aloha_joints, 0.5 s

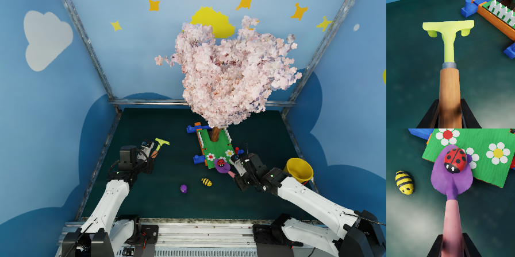R joints 40 63 39 -37 1 2, 218 -151 94, 41 27 -87, 55 -83 0, 22. L joints 1 58 32 -18 17 14, 298 261 123, 71 -28 -65, -36 -93 1, 22. Camera -126 62 870, 64 0 -77, 1 -100 1
[0.025, 1.015, 0.563, -0.307, 0.295, 0.242, 0.24, 0.697, 1.098, 0.686, -0.645, 0.015, 0.038, 0.24]

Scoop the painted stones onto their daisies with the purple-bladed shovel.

[0.031, 1.007, 0.554, -0.294, 0.291, 0.242, 0.00, 0.703, 1.185, 0.746, -0.609, 0.002, 0.050, 0.00]
